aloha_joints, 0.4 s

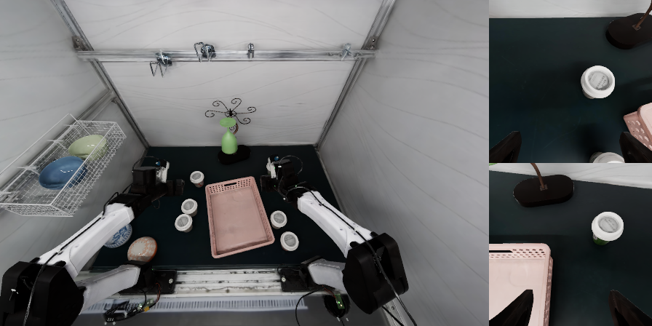R joints 19 77 52 -18 3 8, 361 -185 176, 70 19 -69, 21 -98 -6, 78. L joints -7 70 44 -16 0 -3, 353 262 166, 75 -9 -66, -9 -100 4, 94. Camera -66 -60 794, 65 -1 -76, -1 -100 0
[-0.130, 1.217, 0.770, -0.281, -0.002, -0.045, 1.00, 0.331, 1.351, 0.909, -0.322, 0.056, 0.141, 0.82]

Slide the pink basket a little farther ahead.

[-0.340, 1.363, 1.049, -0.932, -0.008, -0.002, 1.00, 0.510, 1.549, 1.215, -0.895, -0.005, 0.316, 0.68]
